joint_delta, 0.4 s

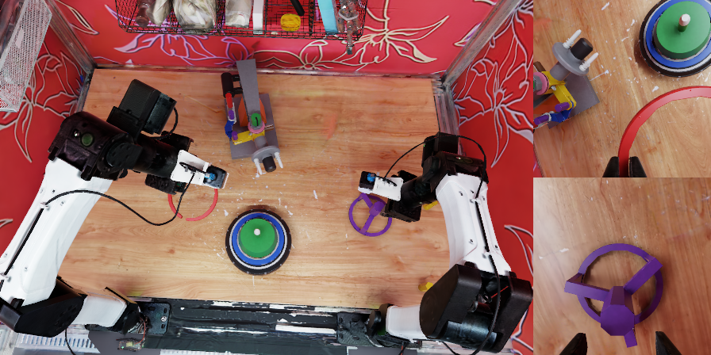R joints -10 92 72 -69 -16 -86, 286 -313 111, 6 25 -96, 97 -25 0, 49. L joints -27 92 109 -86 15 80, 277 116 286, 20 -38 -90, -91 27 -32, 7. Camera 24 -38 890, 38 2 -93, 5 -100 -1

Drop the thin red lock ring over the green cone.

R500500500500500500499 L400569561520492369493
